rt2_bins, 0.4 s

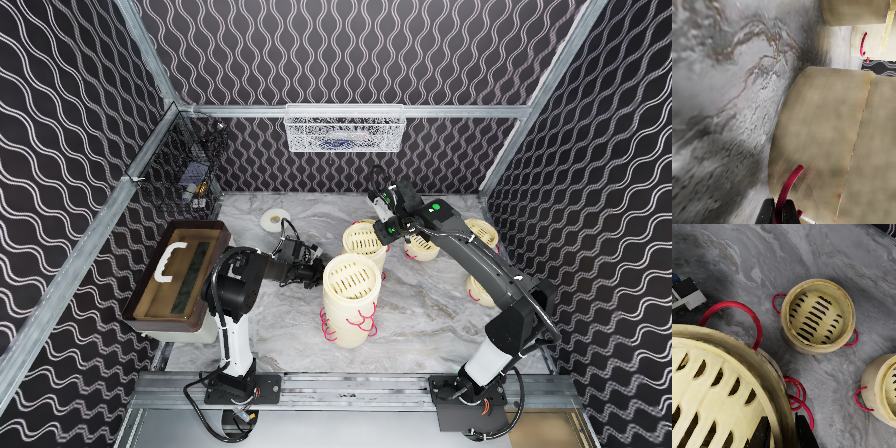R 374 -74 240, 47 28 -84, 53 -85 2, 16. L 332 64 27, 8 -88 -48, 7 -47 88, 6. Camera -115 57 895, 62 0 -79, 0 -100 0

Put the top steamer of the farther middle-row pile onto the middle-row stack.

0 128 129 129 130 127 129 147 128 128 128 128 128 128 242
